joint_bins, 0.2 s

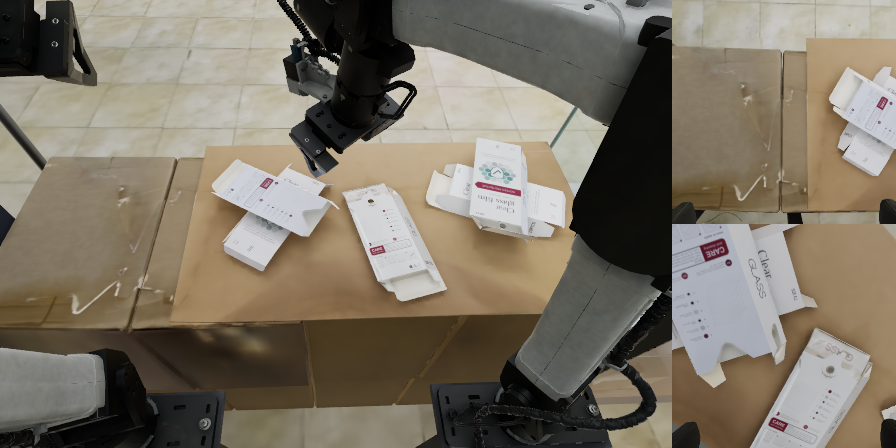R joints 34 101 92 -66 0 -8, 317 -23 163, 21 14 -97, 67 -74 4, 94. L joints 13 77 99 -84 7 10, 273 284 313, 48 -1 -88, 2 -100 3, 94. Camera -82 4 550, 58 -3 -82, -4 -100 2

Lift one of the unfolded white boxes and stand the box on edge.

134 142 137 129 126 122 255 128 128 128 128 128 128 255
